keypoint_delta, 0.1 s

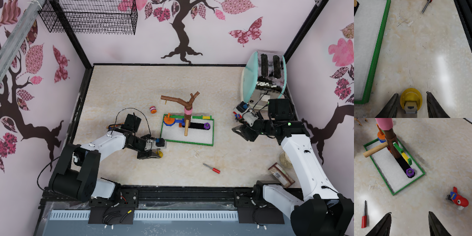R 255 739 378, -51 74 43, 65 1 76, 51. L -80 872 310, 70 71 -5, -7 -1 -100, 38. Camera 918, 0 87 49, 100 0 0

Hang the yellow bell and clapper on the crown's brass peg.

R500500500497500497503500503 L500500501499501497499501506
